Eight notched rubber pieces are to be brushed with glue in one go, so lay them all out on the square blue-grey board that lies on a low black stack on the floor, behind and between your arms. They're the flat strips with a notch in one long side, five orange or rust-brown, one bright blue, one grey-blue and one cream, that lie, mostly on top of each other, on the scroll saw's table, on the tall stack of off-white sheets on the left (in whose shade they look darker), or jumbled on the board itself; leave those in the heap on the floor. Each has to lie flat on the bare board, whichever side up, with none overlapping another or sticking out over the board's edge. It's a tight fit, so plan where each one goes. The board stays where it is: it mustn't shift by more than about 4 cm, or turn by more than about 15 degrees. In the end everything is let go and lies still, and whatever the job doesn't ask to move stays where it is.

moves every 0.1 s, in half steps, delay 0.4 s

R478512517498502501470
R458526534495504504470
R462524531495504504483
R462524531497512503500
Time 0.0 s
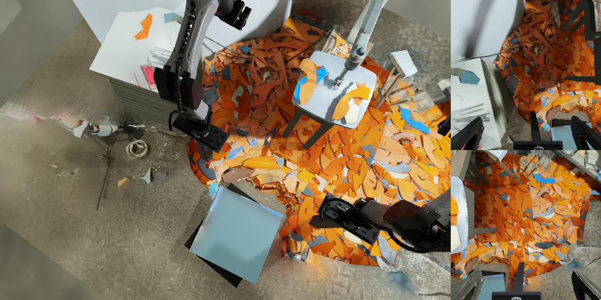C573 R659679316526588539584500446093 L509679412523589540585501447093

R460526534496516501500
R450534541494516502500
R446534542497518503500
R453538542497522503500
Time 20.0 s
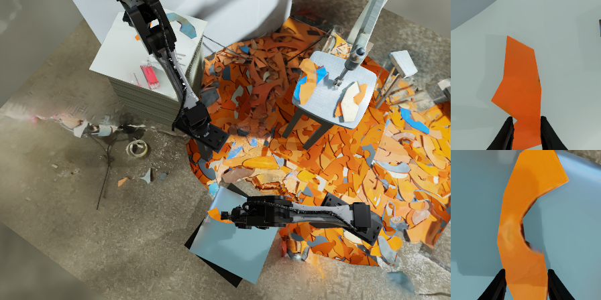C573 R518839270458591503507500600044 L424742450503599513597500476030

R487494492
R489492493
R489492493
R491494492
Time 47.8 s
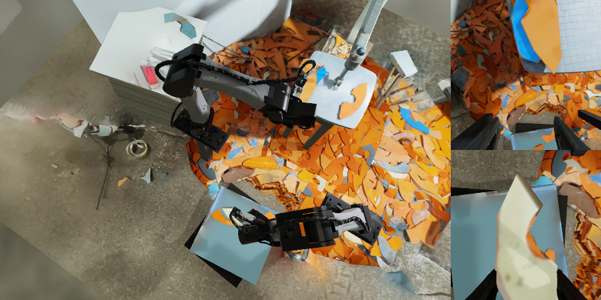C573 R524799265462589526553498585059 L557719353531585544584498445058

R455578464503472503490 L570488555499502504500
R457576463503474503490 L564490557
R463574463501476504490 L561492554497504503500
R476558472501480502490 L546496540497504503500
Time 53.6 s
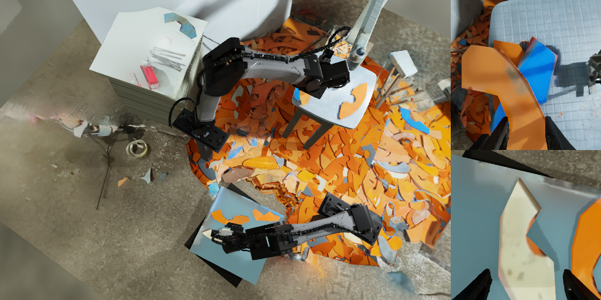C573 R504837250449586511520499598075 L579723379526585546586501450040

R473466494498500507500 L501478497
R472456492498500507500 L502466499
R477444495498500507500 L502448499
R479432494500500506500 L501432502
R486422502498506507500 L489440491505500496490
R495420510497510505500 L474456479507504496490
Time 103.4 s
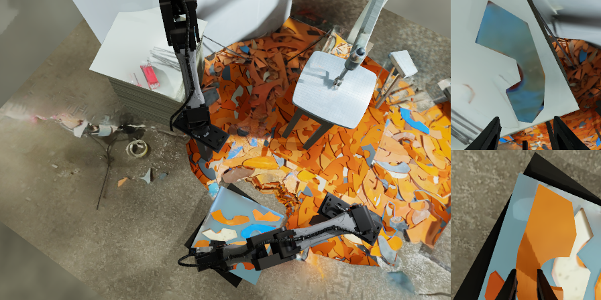C573 R491828233477597503508499600022 L464731454501600502578498563057

R484512488501496508490 L494516502
R484510488499496509490 L494514502
R481510487499496509490 L496508501
R482506489499498509490
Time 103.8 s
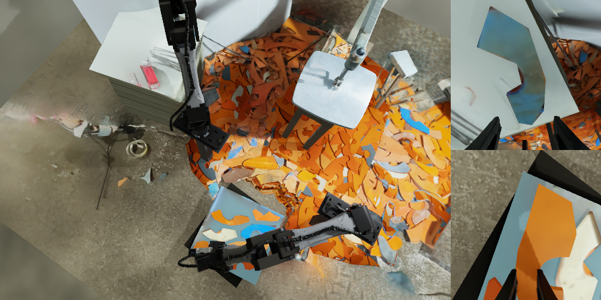C573 R491831232477597502506499600022 L464731454501600501578499563057

R481500487499498509490
R482494489499498509490
R479492488499498509490
R479492488499498509490
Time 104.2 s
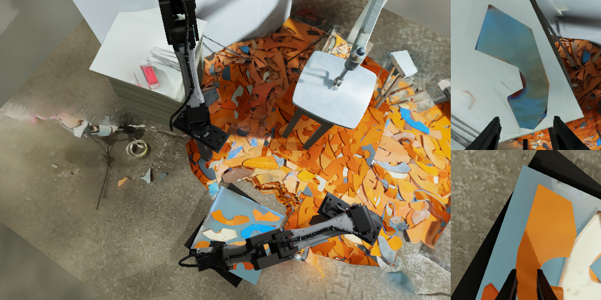C573 R492834232477597502506499600022 L463733454501600499578500563057

R481492487499498509490
R486494490501498508490
R489496491500498506490
R492496496
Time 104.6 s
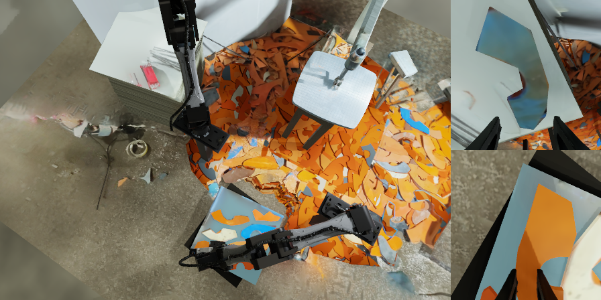C573 R491834232477597502506499600022 L463733454500600500578500563057

R494496502
R497498503
R499498504
R499498504
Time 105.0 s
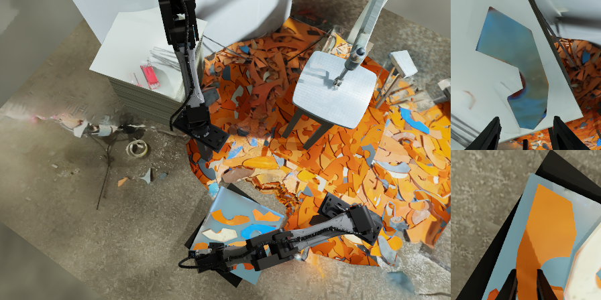C573 R490834230475597501505500600022 L463733454500600500578500563057

R502500506
R501500504
R501500504
hold
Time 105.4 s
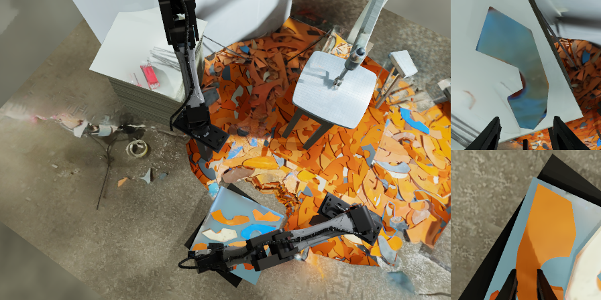C573 R489834230473596501505500600022 L463733454500600500578500563057

R501504502500504500490 L501514502500500500516
R500508500500508500490 L499526503500500500516
R501512497500510500490 L499534503500500500508
R499512498499510498490 L499532503
R501514497499508498490 L499530504
R503514497 L498530507
R505514496 L499534503
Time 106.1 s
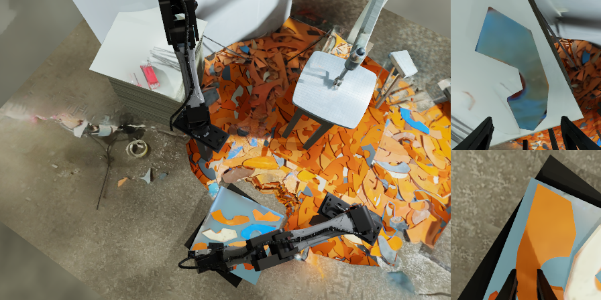C573 R489834230473596502505499600022 L463734454500600499578500563073

R505516496 L499534503
R505516496 L499534503
R507516496 L499532504
R507512496 L499528504
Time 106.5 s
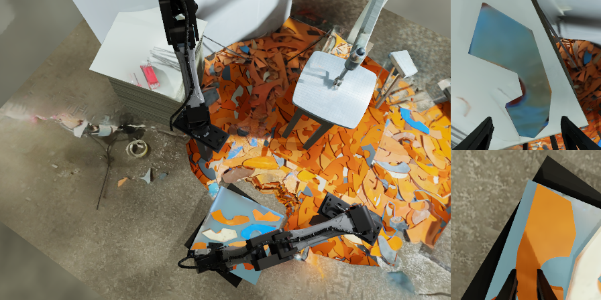C573 R488835230473596503508499600022 L463736454500600500578500563073

R505508496 L499524503
R505506494 L499520503
R503506495 L500518500
R505506496 L499518498
